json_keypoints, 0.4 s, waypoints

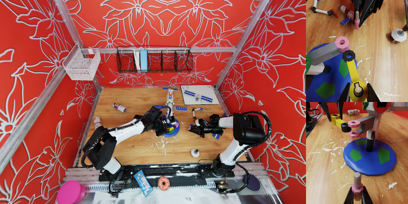R 253 -186 67, 16 94 -30, 99 -17 0, 13. L 226 -14 125, 10 -70 -71, -99 -16 2, 25. Camera -148 96 863, 64 -2 -77, -3 -100 1
{"right": {"points": [234.0, -298.8, 103.6, 237.1, -183.3, 67.3, 269.5, -188.8, 67.4]}, "left": {"points": [214.3, 69.1, 210.1, 203.9, -17.9, 125.1, 248.1, -10.8, 124.3]}}

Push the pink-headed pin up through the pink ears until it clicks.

{"right": {"points": [233.9, -298.8, 103.4, 243.5, -184.3, 67.5, 263.2, -187.6, 67.5]}, "left": {"points": [216.8, 67.7, 213.4, 220.4, -18.3, 129.1, 240.1, -14.8, 128.8]}}
